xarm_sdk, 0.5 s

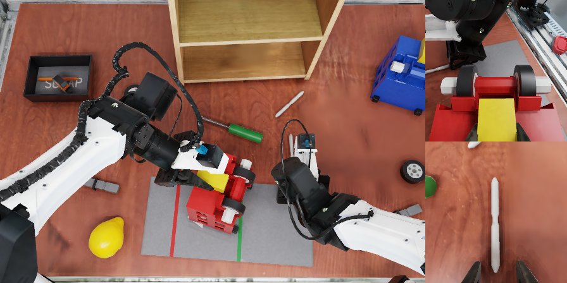R 284 -165 19, 64 -3 -76, -4 -100 2, 34. L 234 24 146, -27 -75 -61, -94 34 0, 30. Camera 22 22 855, 37 0 -93, 0 -100 0
right.set_servo_cartesian([283.7, -165.3, 19.3, 178.8, -40.2, -1.3])
right.set_gripper_position(307)
left.set_servo_cartesian([234.4, 23.8, 146.3, 179.9, -52.5, -109.8])
left.set_gripper_position(270)

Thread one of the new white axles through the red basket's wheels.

right.set_servo_cartesian([292.4, -162.5, 13.4, 179.9, -39.9, -0.9])
left.set_servo_cartesian([234.4, 25.6, 143.6, 178.9, -51.8, -108.9])
left.set_gripper_position(0)
